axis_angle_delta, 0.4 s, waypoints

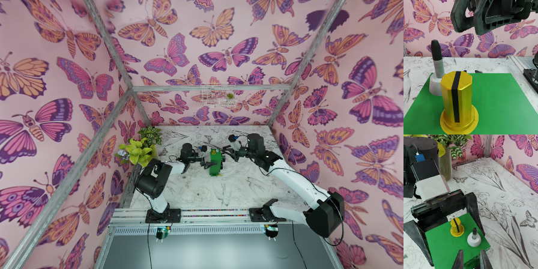R 289 -53 275, 42 80 -42, 89 -46 0, 17. L 288 -3 193, 4 -100 -7, -100 -3 -1, 91. Camera -114 77 889, 65 0 -76, -1 -100 0

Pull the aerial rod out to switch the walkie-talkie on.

right position: 0.0 0.0 0.0; rotation: -0.21 -0.64 -0.74 0.1; gripper: 1.8
left position: -0.1 0.0 -0.1; gripper: 7.7
